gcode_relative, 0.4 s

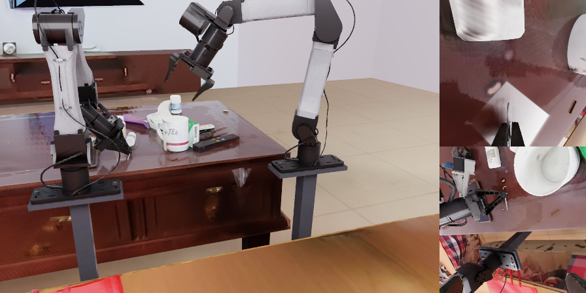R 163 17 215, 19 53 -83, -28 -78 -56, 91. L 235 174 15, 2 -66 -75, -21 -74 65, 6. Camera -889 218 424, 90 -27 -34, -29 -96 0

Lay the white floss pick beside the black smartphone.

T1 G91 G1 X0.0 Y0.0 Z0.0 A0.0 B0.0 C0.0 S92.1
T2 G91 G1 X4.2 Y5.4 Z12.0 A1.9 B-1.4 C-0.5 S14.1
